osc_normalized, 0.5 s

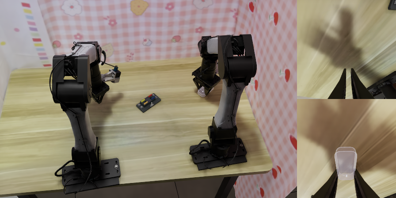R 281 -259 19, -1 0 -100, -84 -54 1, 37. L 274 179 62, -7 -1 -100, -85 -53 7, 13. Camera -480 116 980, 61 -11 -78, -18 -98 0

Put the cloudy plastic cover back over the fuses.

[-0.011, 0.081, 0.224, -0.017, -0.159, -0.009, 0.34, 0.002, 0.178, -0.048, 0.004, -0.005, 0.011, 0.74]
